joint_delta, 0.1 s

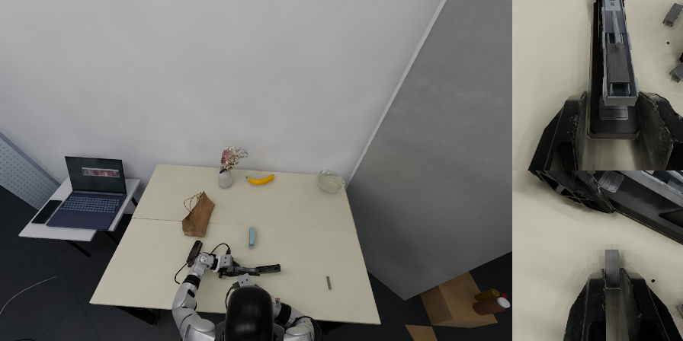R joints -30 -16 55 -27 74 49 -69, 215 38 11, 60 34 -73, 50 -86 1, 8. L joints -41 39 -32 36 -20 -11 -74, 282 73 9, -1 -86 -51, -100 1 1, 31. Camera -59 -4 1057, 68 2 -74, 5 -100 2

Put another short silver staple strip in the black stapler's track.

R472508462470594540432492 L500500500500500500500469
